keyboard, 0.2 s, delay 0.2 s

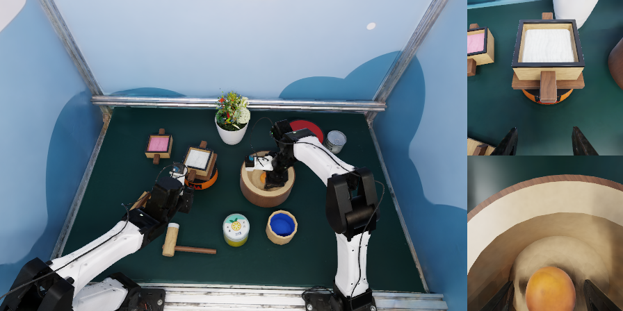R 123 835 472, -34 94 1, 3 0 100, 68. L -156 783 403, 18 61 77, 97 2 -24, 51. Camera 901, 1 83 56, 100 -1 0

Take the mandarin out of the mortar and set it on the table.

R> x1 L> a1 w1
